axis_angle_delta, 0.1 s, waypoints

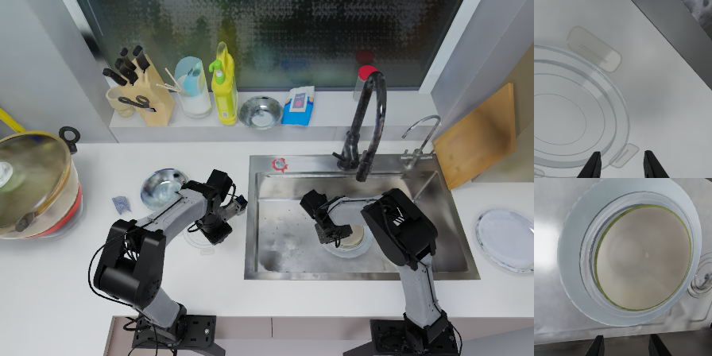R 314 -152 148, 20 -30 -93, 22 -91 34, 34. L 253 221 260, 0 -1 -100, -73 -69 1, 34. Camera -104 49 1167, 52 3 -85, 3 -100 -2

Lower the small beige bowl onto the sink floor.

right position: 1.4 1.0 -2.4; rotation: -0.23 0.81 0.53 6.0; gripper: 3.4
left rotation: 0.55 0.80 -0.27 0.6; gripper: 3.4
